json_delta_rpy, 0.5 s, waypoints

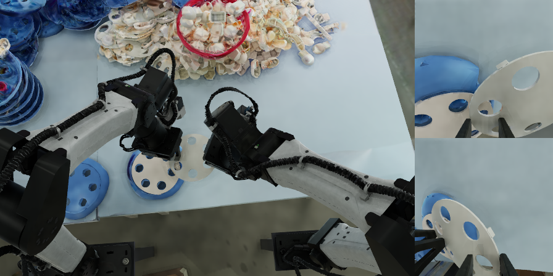R 215 -36 85, 19 37 -91, -36 -83 -42, 26. L 232 64 65, -21 -28 -94, -33 -88 33, 27. Camera 34 -17 829, 29 -1 -96, -6 -100 -1

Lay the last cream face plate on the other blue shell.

{"right": {"position": {"x": -24.9, "y": 117.6, "z": -1.7}, "rotation": {"roll": 3.1, "pitch": 2.7, "yaw": 24.3}, "grip": 0.27}, "left": {"position": {"x": -35.0, "y": 90.4, "z": 30.0}, "rotation": {"roll": -11.6, "pitch": -1.2, "yaw": 19.2}, "grip": 0.27}}
